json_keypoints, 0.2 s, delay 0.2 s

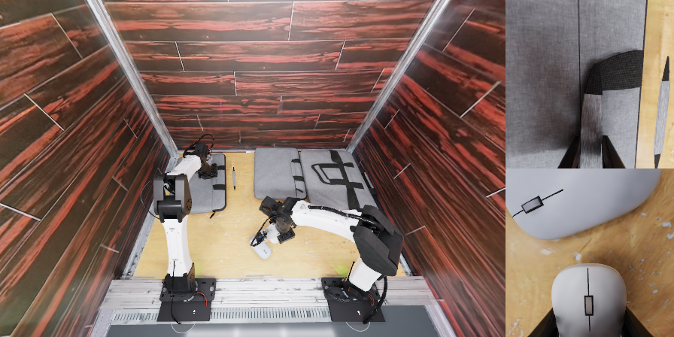R 193 -57 44, 0 0 -100, 92 39 0, 56. L 515 280 44, 31 -16 -94, 10 -97 20, 18. Camera -46 59 801, 63 0 -78, -1 -100 -1
{"right": {"points": [192.5, -56.8, 164.3, 157.4, -72.1, 44.4, 227.7, -42.2, 44.3]}, "left": {"points": [477.0, 300.0, 156.2, 516.5, 261.7, 47.8, 512.8, 299.2, 40.0]}}

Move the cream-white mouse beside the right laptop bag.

{"right": {"points": [200.8, -116.8, 190.0, 165.7, -119.6, 69.8, 236.9, -112.3, 70.2]}, "left": {"points": [476.6, 299.2, 153.3, 512.1, 268.9, 42.3, 510.2, 288.4, 38.1]}}
